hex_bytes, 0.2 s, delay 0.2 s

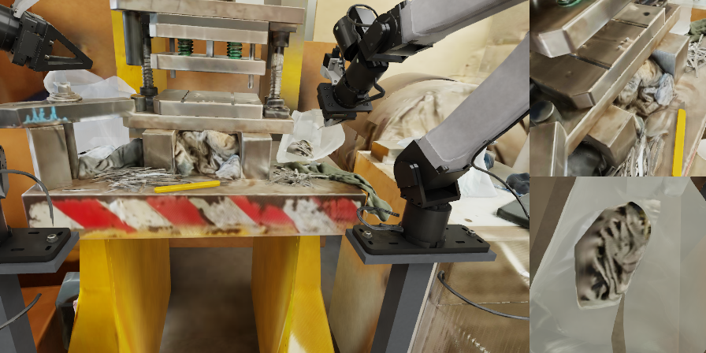R 150 148 727, -17 70 69, 96 -3 27, 5. L -289 41 560, 67 38 64, 63 16 -76, 29. Camera 274, 2 37 93, 100 -6 0

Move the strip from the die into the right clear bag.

7EE81A87B7EC7EF80EFFF800800800800800800AEE
